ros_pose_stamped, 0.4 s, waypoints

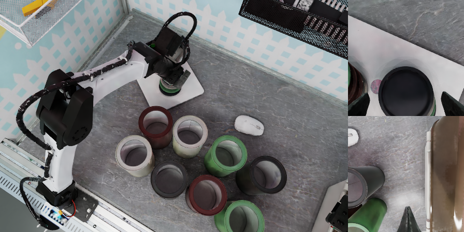R 306 -335 223, 32 -3 -95, -10 -99 0, 0. L 532 215 66, 48 -7 -87, -16 -99 -1, 100. Camera 135 5 762, 33 17 -93, 48 -88 2
right_pose: {position: {x: 0.3064, y: -0.3346, z: 0.2226}, orientation: {x: 0.985, y: -0.051, z: 0.165, w: 0.007}}
right_gripper: {position: 0.0000}
left_pose: {position: {x: 0.5316, y: 0.2146, z: 0.0658}, orientation: {x: 0.964, y: -0.080, z: 0.252, w: 0.018}}
left_gripper: {position: 0.0998}

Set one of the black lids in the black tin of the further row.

right_pose: {position: {x: 0.3064, y: -0.3346, z: 0.2227}, orientation: {x: 0.985, y: -0.051, z: 0.165, w: 0.007}}
left_pose: {position: {x: 0.5313, y: 0.2146, z: 0.0560}, orientation: {x: 0.964, y: -0.077, z: 0.256, w: 0.017}}
